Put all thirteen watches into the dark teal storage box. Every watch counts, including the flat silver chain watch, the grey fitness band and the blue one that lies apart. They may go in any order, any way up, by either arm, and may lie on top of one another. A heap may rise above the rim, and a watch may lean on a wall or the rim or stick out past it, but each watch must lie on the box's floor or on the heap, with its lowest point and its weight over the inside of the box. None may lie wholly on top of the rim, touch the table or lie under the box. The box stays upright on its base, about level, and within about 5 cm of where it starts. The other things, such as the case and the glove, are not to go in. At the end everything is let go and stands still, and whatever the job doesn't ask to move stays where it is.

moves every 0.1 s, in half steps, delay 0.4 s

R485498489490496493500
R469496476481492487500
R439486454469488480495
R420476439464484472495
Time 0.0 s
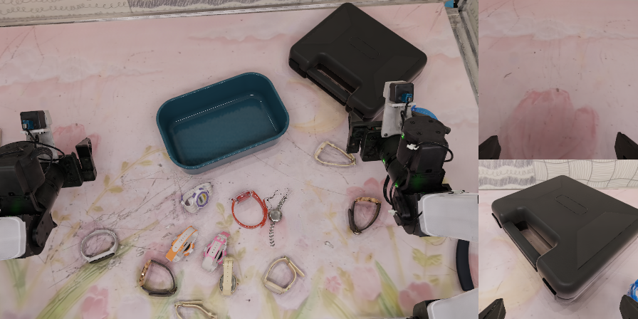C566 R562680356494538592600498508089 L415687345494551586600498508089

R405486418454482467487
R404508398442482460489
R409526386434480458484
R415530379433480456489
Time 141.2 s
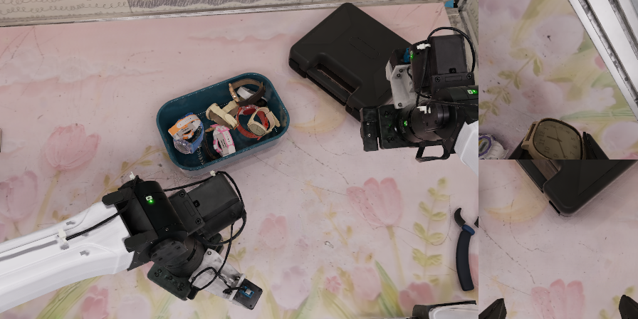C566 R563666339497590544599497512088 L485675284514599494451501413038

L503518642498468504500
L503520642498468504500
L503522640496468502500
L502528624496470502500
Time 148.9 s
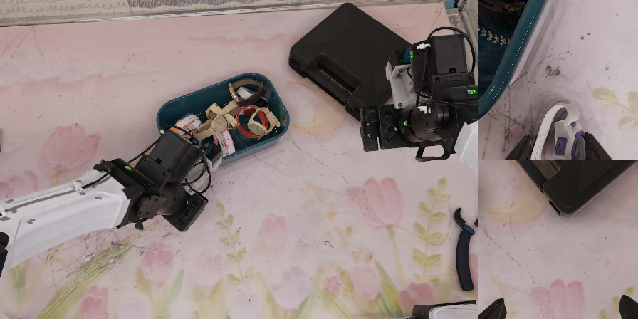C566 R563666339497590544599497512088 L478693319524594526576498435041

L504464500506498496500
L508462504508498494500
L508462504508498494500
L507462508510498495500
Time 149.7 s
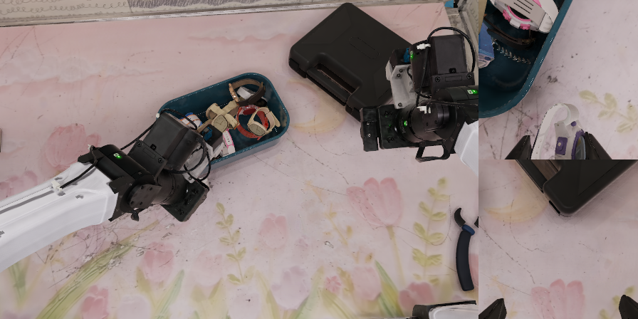C566 R563666339497590544599497512088 L479684320526592528576498435041

hold
hold
L513498519
L526492536
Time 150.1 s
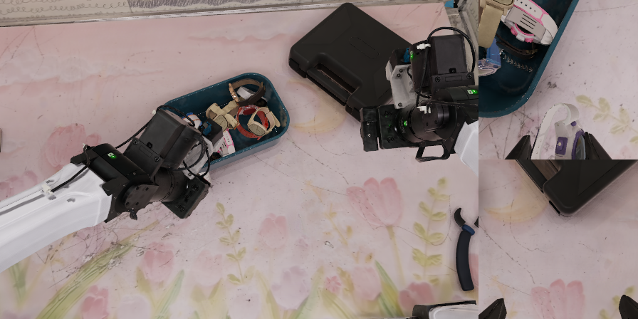C566 R563666339497590544599497512088 L480679320529590532576498435041

L552488571498498500500
L566494594
L579504613494496504500
L581512619494496506500
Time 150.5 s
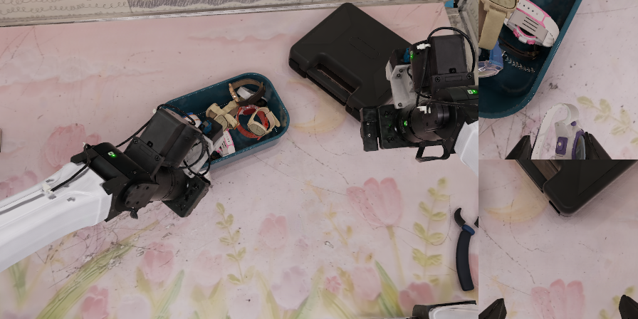C566 R563666339497590544599497512088 L480679321529590532577499436041

L573522611492496506500
L564530600492496507500
L544550573490498507500
L527568554487498509500
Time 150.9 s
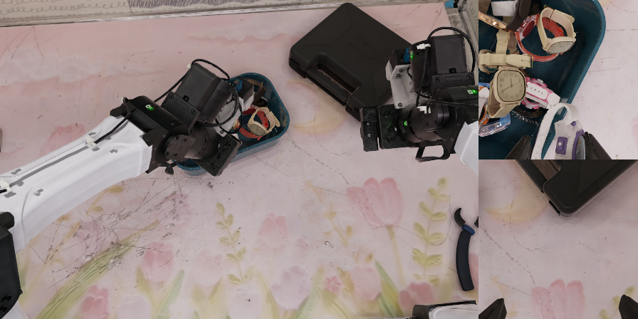C566 R563666339497590544599497512088 L495673340531588535577499436040

L505578524487498509500
L493576510487498509500
L486558501490498507514
L486542503494498506513
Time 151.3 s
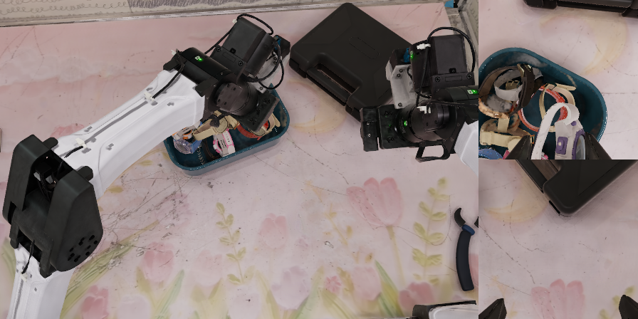C566 R563666339497590544599497512088 L509674358532587537577499437040

L486538503494498504508
L486538503494498504500
L486538503494498504500
L486538503494498504500
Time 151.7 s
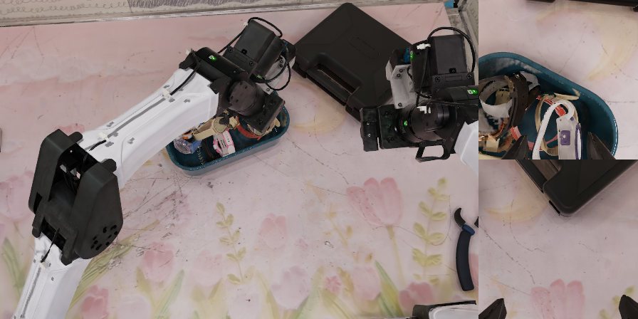C566 R563666339497590544599497512088 L511679359530589534577499437049

L488538501494498504500
L490532499494498504500
L496520498
L498508498
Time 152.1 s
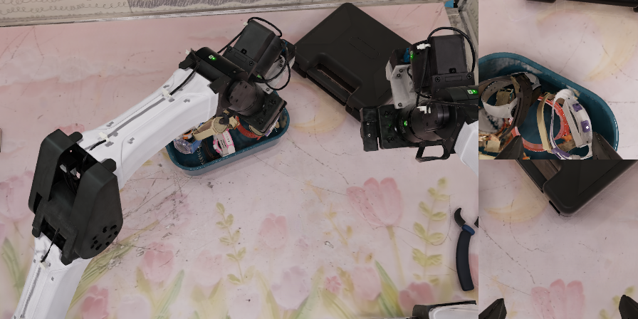C566 R563666339497590544599497512088 L511680360529589534578499437053

L498506496
L498504496
L498504496
L498504498
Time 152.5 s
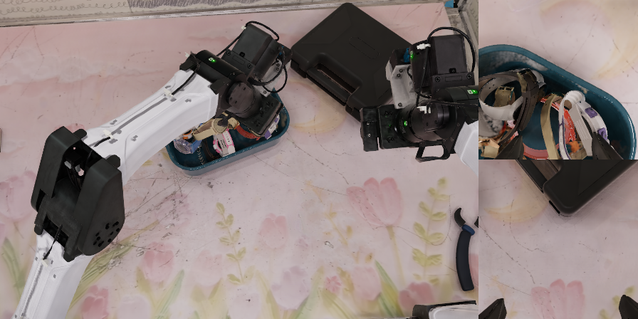C566 R563666339497590544599497512088 L509683360528590533578499438053

L498504496
L498504498
L498504498
L498504498
L498502498
L498502498
L498502498
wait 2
L500484500502500500500
L502464502504500496500
L500426498510500493500
L498390496515500489500
L449386477510498493500
L402384462508494494500
L364396456504486496500
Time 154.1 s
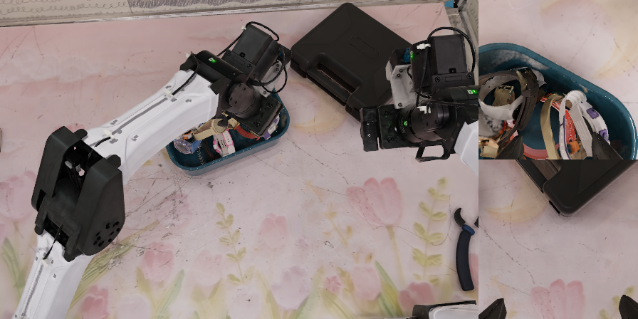C566 R563666339497590544599497512088 L509684360528590533578499438053

L352410465504480496500
L358428467506474494510
L360442461506472494510
L362446460508468494513
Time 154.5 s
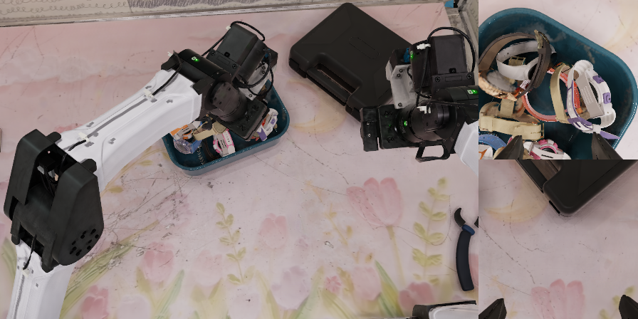C566 R563666339497590544599497512088 L499678354524592530580499440053

L364442466514464493508
L362442470518460493511
L360444469520460493507
L359446473522460493511
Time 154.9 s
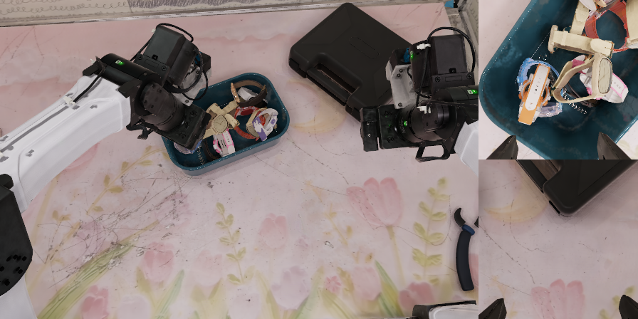C566 R563666339497590544599497512088 L472675346516595528588499453064

L357450475522462495507
L369454476522464497511
L381458479522468497507
L415462487520476499500
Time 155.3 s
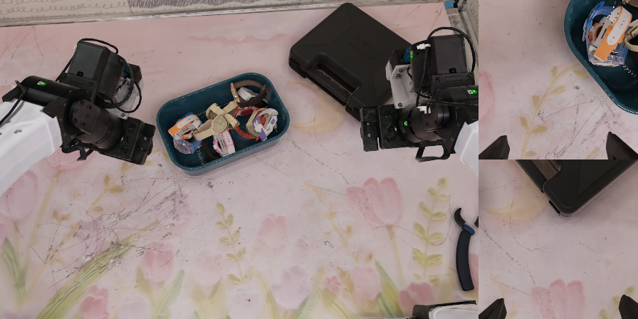C566 R563666339497590544599497512088 L447672337510595529596498473077

L438464494520482499500
L474464504520492499500
L490466507518498499500
L501466512520502501500
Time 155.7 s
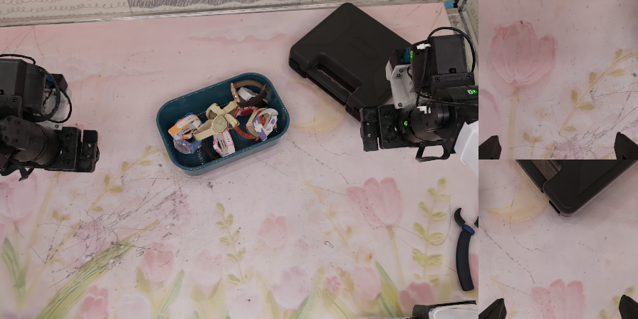C566 R563666339497590544599497512088 L424670331502594533600499497089

L501466514520502501500
L501466514520502499500
L503464516520502499500
L503468514518502501500
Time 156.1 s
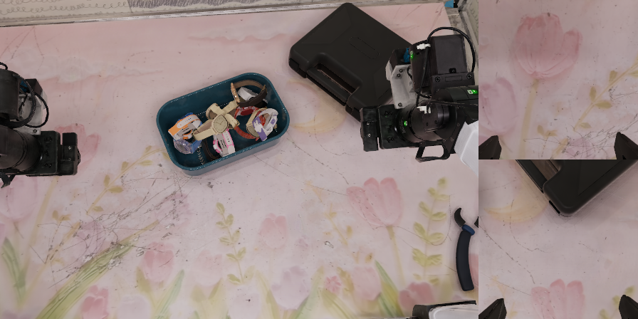C566 R563666339497590544599497512088 L418670329500594533600499504089

L501480510510502501500
L502494506
hold
hold
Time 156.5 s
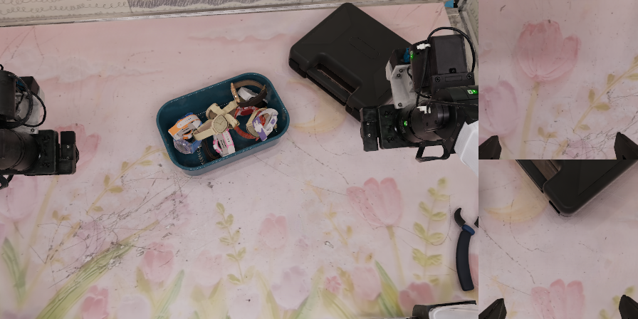C566 R563666339497590544599497512088 L418667330500592538600499504089

hold
hold
hold
hold
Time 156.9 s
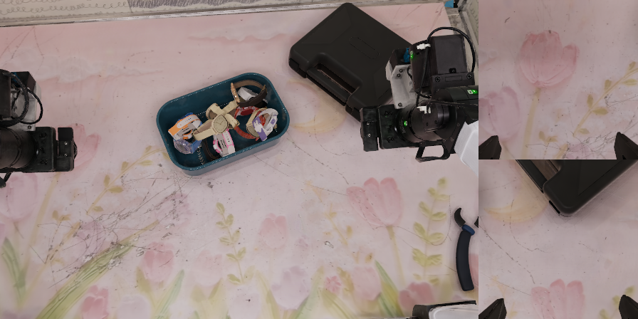C566 R563666339497590544599497512088 L418666331500591541600499503089

hold
hold
hold
hold
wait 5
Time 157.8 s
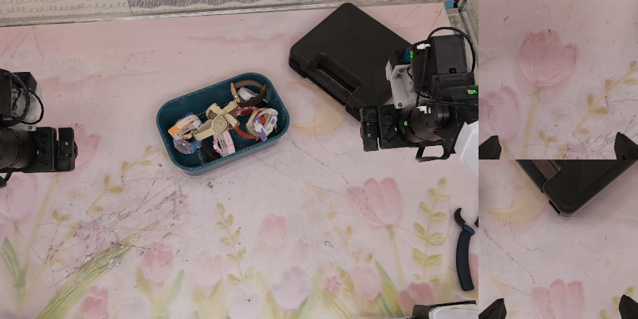C566 R563666339497590544599497512088 L418666331500591541600499503089

done
